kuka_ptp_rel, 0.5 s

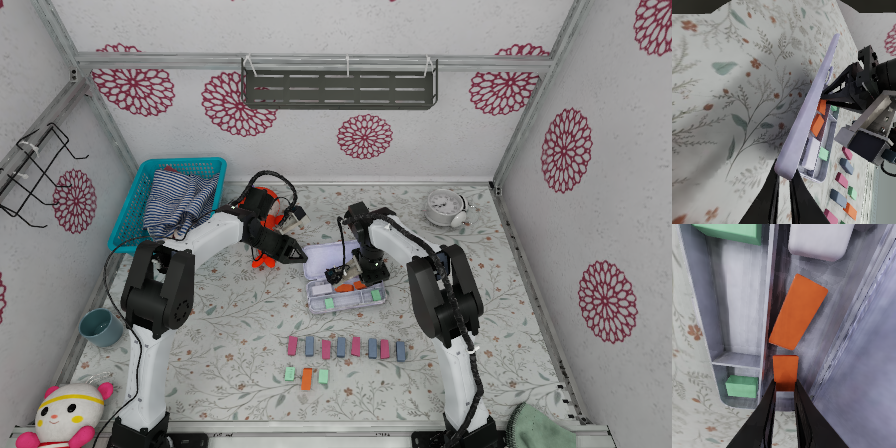R joints 23 127 98 -61 -1 -85, 387 -141 21, 2 0 -100, 95 31 2, 19. L joints -19 131 101 -41 44 12, 431 32 63, 1 -72 -69, -64 -53 55, 11. Camera -111 -50 875, 63 -1 -78, -1 -100 0

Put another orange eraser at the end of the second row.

R: PTP_REL {A1 0.03, A2 -2.37, A3 5.20, A4 -6.17, A5 0.02, A6 0.64}
R: GRIP(6.9)
L: GRIP(5.9)
